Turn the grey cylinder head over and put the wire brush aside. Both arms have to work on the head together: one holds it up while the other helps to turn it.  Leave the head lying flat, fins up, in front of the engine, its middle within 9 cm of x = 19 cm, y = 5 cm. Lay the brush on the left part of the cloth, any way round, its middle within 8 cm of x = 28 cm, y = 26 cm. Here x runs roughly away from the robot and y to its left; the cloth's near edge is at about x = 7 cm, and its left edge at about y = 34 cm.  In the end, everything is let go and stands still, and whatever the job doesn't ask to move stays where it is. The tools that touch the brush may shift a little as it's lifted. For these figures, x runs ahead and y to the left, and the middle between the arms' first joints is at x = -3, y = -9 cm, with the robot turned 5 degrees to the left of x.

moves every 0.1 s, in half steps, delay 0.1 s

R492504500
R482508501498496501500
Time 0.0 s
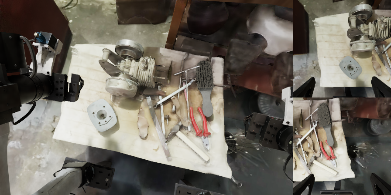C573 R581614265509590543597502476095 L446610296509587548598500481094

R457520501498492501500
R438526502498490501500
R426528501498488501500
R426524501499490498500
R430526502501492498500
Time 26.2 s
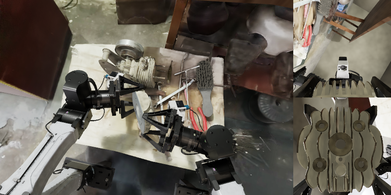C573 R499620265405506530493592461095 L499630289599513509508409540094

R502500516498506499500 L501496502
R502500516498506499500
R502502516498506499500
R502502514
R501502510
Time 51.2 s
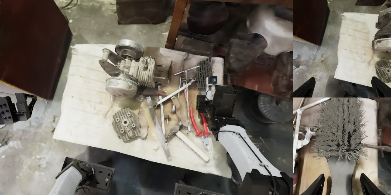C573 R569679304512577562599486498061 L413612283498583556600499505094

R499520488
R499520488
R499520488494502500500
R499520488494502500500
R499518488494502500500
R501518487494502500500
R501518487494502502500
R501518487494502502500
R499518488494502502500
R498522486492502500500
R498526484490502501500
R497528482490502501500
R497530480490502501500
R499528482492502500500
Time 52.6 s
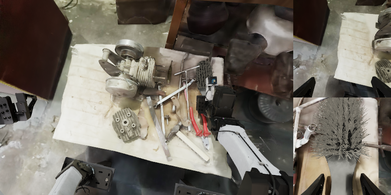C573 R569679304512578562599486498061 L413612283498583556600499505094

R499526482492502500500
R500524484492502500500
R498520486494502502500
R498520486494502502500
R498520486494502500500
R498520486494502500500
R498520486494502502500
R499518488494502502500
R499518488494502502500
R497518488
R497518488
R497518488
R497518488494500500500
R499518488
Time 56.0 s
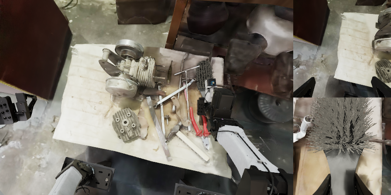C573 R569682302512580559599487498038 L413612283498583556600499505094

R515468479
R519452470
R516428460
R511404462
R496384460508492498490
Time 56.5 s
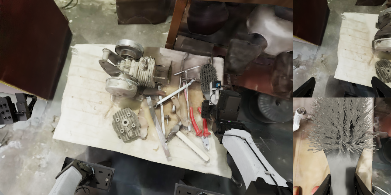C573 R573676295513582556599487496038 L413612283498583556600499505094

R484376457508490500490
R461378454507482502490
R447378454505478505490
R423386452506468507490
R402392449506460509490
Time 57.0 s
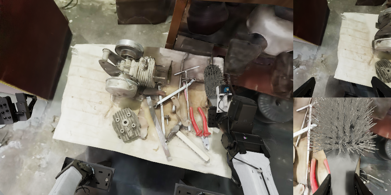C573 R568658285509582557599487502038 L413612283498583556600499505094

R397410453504458509490
R402422460504460509490
R410430466506464509490
R436442478508474508490
R433440482510476508490
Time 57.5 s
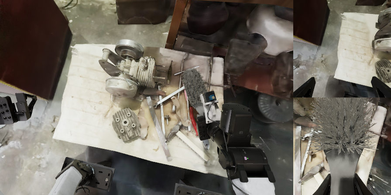C573 R550649276493583555596492525038 L413612283498583556600499505094

R426434486510476508490
R410428487513472509490
R434434495515480509490
R437438496513484509490
R429440496513484509490
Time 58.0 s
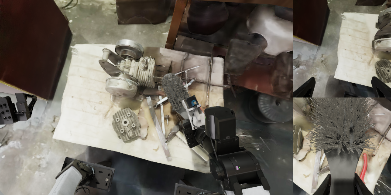C573 R538645272483584552592494539038 L413612283498583556600499505094

R410436497513482511490
R435444503513488509490
R438452508511492510490
R433456512508492508490
R414454512508490508490
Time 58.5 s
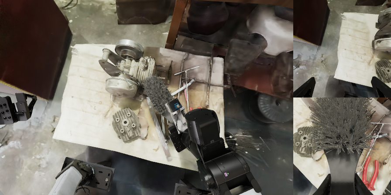C573 R524641271476583550587496549038 L413612283498583556600499505094

R429454514511492510490
R432452516511494510490
R428452519513494509490
R411448523513492511490
R427452519513494511490
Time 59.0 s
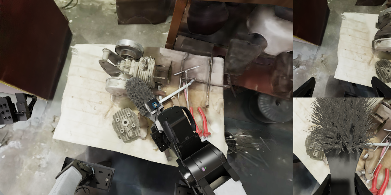C573 R508640270471584545582498557038 L413612283498583556600499505094

R428454525514498513490
R423454529514500513490
R405452533514498515490
R421452529514498515490
R424456532514500515490
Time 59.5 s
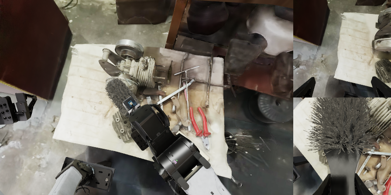C573 R494641271468585542579500561038 L413612283498583556600499505094

R420458535514502515490
R403460540514502515490
R422460533514502515490
R424462534514504515490
R423462539514508515490
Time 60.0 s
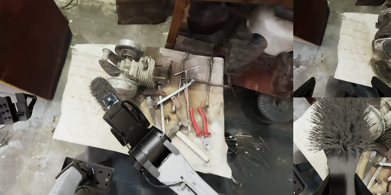C573 R482643274467585541579501561038 L413612283498583556600499505094

R405464546514508515490
R421466537512506515490
R425472538512508515490
R426474540512510515490
R409478549512510515490
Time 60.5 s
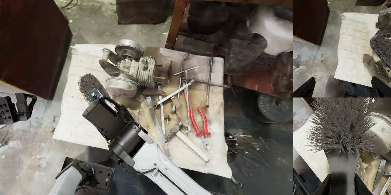C573 R469646279467584542581502558038 L413612283498583556600499505094

R406490550512512515490
R409498549510514516490
R418500549512516515490
R425504553512518515490
R429510554512520515490
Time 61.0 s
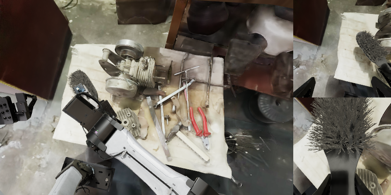C573 R454655285469585543585504553038 L413612283498583556600499505094

R434514555512520515490
R440522555512522515490
R446526554514522515490
R452526552514522515490
R457524549516520514490
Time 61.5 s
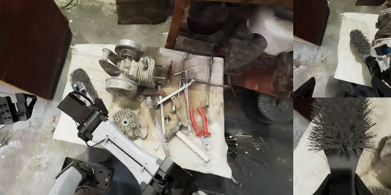C573 R447670292474585546590505543038 L413612283498583556600499505094

R460518546516518514490
R464510543516516514490
R467488538516512514490
R469482533516510514490
R471478530516508514490
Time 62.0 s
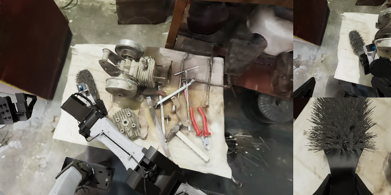C573 R445681295477585548593505536038 L413612283498583556600499505094

R473480530516508512490
R476488527515506510490
R481488524514506507490
R481486522512504507490
R484488519512504507490
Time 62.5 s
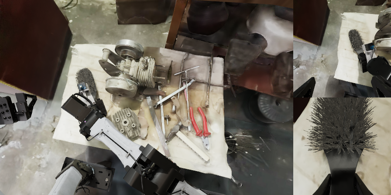C573 R443683297476583550594507534038 L413612283498583556600499505094

R486494518512504505490
R488492516510504506490
R489494513509504504490
R491496513509502504490
R493494512509502504490
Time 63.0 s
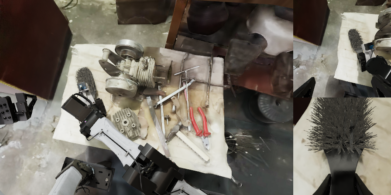C573 R442684298475582552594508533038 L413612283498583556600499505094

R492494510509502502490
R494494508506502500490
R496494507506502500490
R496494507506502500490
R496496507506502500490
R496496507506502500490
R496496507506502500490
R496496507506502500490
R496496507506502500490
R496496507
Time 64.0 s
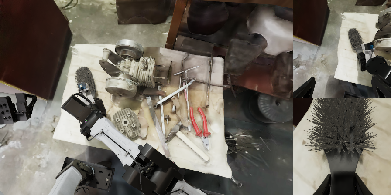C573 R442684299474581553594508533038 L413612283498583556600499505094

R495496505
R497496503
R497496503
R497496503
R497496503
R496496501
R497494503
R497496503
R496494501
R496496501
R496496501
R496496501
R496494501
R496496501
R496494501501500502523
R496494501501500502523
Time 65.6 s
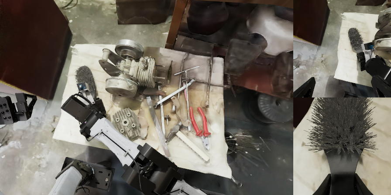C573 R442684299475580555594507533039 L413612283498583556600499505094

R496496501501500502521
hold
R501500496
R503502495
R504498493
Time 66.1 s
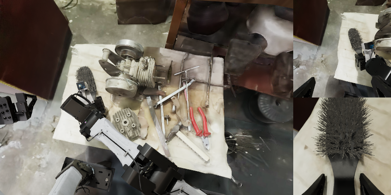C573 R441683300474578556594508532059 L413612283498583556600499505094

R504492491
R507476488
R510462483
R524438473497498495500
R534412464497496495500
R554384453498496494500
R569370447499494496500
R585374438498494492500
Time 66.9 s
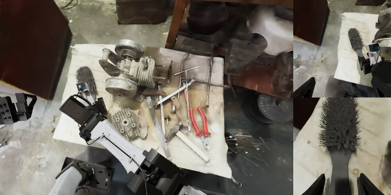C573 R446672295475579556594507533059 L413612283498583556600499505094

R596384431497492488500
R606400431496492486500
R614412431494492485500
R613428441494496485500
R605440452493496487500
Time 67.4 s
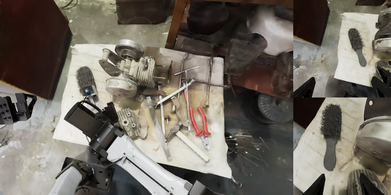C573 R462652284476579556593503536059 L413612283498583556600499505094

R603454458493498487500
R606466464491500488500
R606468462491500490500
R606468462490502492500
R576476468490500494500
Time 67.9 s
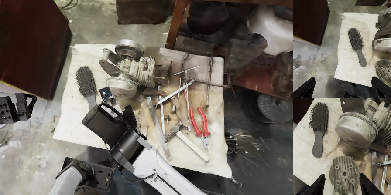C573 R480644280481581556595500533059 L413612283498583556600499505094

R574478466491498496500
R579482463489498497500
R596482458486498495500
R573478464489498499500
R571478463489496499500
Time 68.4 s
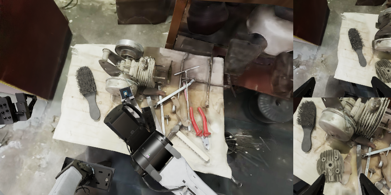C573 R495639279484581556596499528059 L413612283498583556600499505094

R574484458487496497500
R589486454486498495500
R570486461487498497500
R569486457487496499500
R569490457487494497500
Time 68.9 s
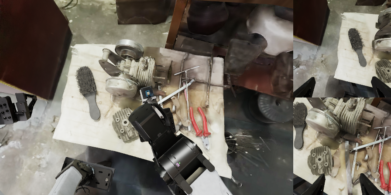C573 R507635276486582556597499526059 L413612283498583556600499505094

R577490455487496497500
R561488457487496499500
R549492458487494499500
R541498460487492499500
R537500461487492499500
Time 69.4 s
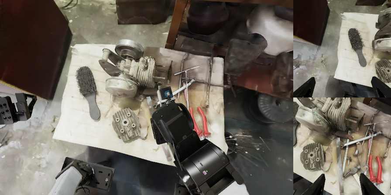C573 R518632274488583555597499523059 L413612283498583556600499505094

R532498463490494501500
R525500462490494501500
R522502465490494501500
R522502465488494501500
R522502465490494501500
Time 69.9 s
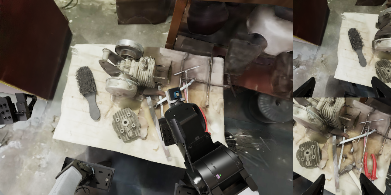C573 R523630273489583554597498523059 L413612283498583556600499505094

R522500465490494501500
R516498467490494503500
R510500468490494503500
R504500470492494502500
R503500472493494504500
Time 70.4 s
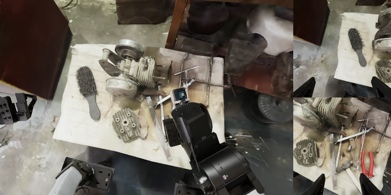C573 R526630272490584553597498522059 L413612283498583556600499505094

R503498472493494504500
R503498472493494504500
R503498472493494504500
R503498472493494504500
R503498472495494503500
R503498472495494503500
R503498472495494503500
R504500474493494504500
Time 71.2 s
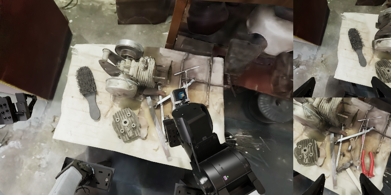C573 R526630272489584553597498523059 L413612283498583556600499505094

R504502474492494502500
R504502474492496502500
R504502474492496502500
R504502474492496502500
R504502474492496502500
R504502474492496502500
R504502474492496502500
R502500477495496503500
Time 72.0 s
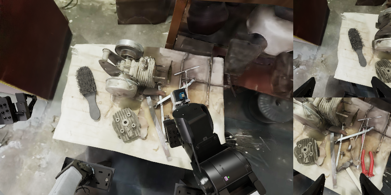C573 R526631271489585552597498523059 L413612283498583556600499505094

R502498483
R499500490
R501504496
R501506496
R499506498
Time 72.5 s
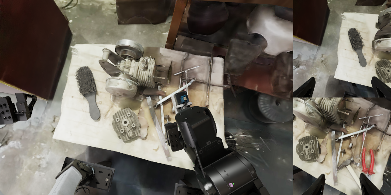C573 R526630269488585551597499524059 L413612283498583556600499505094

R499506498
R493512496498498499536
R486518493498496499536
R468534488498494501519
R450546484500492500500
R438554485502492501500
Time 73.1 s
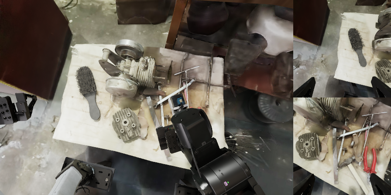C573 R522635266486587548596499529094 L413612283498583556600499505094

R435550490507496502500
R437546498509498504500
R436546500509500504500
R435550503509500502500
R432556501507500502500
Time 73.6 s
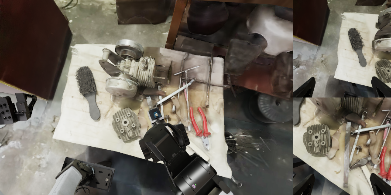C573 R510646261483587547593499537094 L413612283498583556600499505094

R452538506507502502500
R452538506507502502500
R447536504507502502500
R444546498507500502500
R456542499
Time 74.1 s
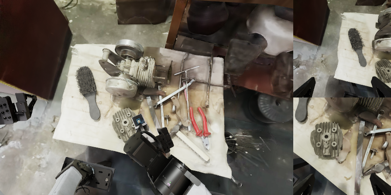C573 R499655259481587546591498541094 L413612283498583556600499505094

R466532503507504502500
R467524507507504502500
R468524504
R476526504504502499500
R482522503
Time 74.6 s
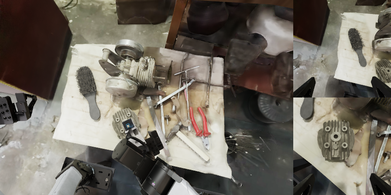C573 R492660258479586547590499543094 L413612283498583556600499505094

R486518504
R486518502
R486520502504502499500
R486522502
R490520503
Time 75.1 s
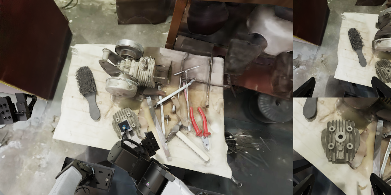C573 R490662257478585547590499544094 L413612283498583556600499505094

R495516503
R497512505
R499510504
R501510504
R501510504
